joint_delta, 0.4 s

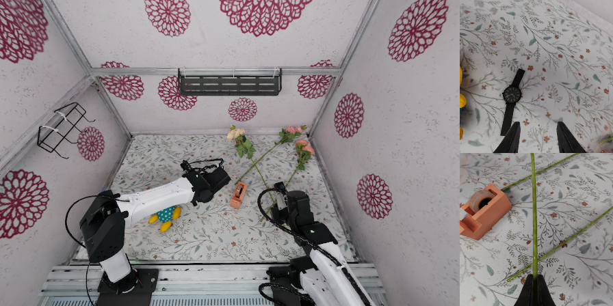R joints 11 42 26 -31 -3 -3, 233 -248 111, 67 18 -72, 27 -96 0, 4. L joints -50 106 80 -50 -44 -86, 333 77 131, 65 31 -69, 57 -80 18, 38. Camera -61 -60 797, 64 -1 -77, -1 -100 0

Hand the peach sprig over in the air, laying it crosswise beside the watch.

R580668603539463460496 L548528652399621477501
